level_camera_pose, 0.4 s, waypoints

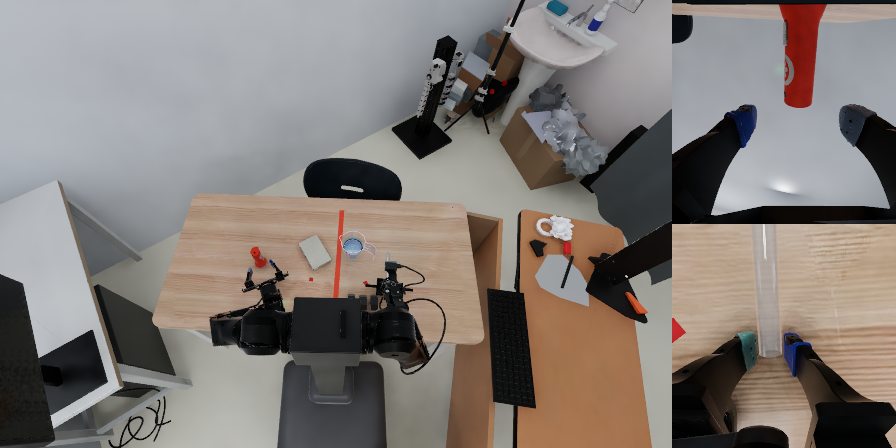R 170 1277 420, 6 92 38, 99 -1 -12, 18. L -295 1190 469, -37 16 91, -93 1 -38, 70. Camera 1292, -2 88 47, 100 2 0
R542819355506592538599499488018 L426797367463516591407501462070

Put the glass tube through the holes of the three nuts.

R542819355506592538599499488000
